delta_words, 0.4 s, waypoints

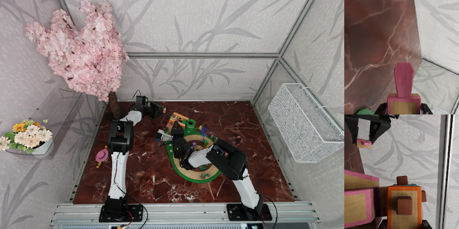R 24 734 543, -8 -6 99, 8 -100 -6, 31. L -60 810 723, 76 43 48, 19 -86 46, 30. Camera 882, 0 77 64, 100 0 0

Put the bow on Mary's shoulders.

R right 2 down 14 tipnear 2 cw 1 tipright 3 close 31 L left 20 up 70 near 80 tipaway 19 cw 22 tipright 17 close 30
